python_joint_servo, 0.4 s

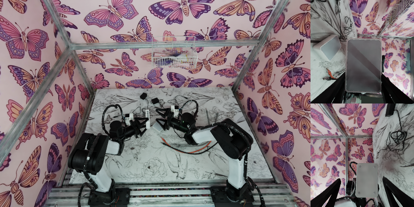R joints 35 115 51 63 -24 90, 381 53 163, 50 86 -2, -2 -1 -100, 93. L joints -10 98 25 66 49 -87, 341 119 149, 52 -85 -7, 9 -2 100, 67. Camera -116 68 886, 63 0 -77, -2 -100 -1
right.servo_j([0.617, 1.999, 0.883, 1.106, -0.426, 1.570])
right.gripper.move(0.093)
left.servo_j([-0.170, 1.706, 0.440, 1.144, 0.853, -1.527])
left.gripper.move(0.067)

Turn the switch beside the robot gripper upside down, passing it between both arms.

left.servo_j([-0.173, 1.709, 0.442, 1.225, 0.865, -1.545])
left.gripper.move(0.025)
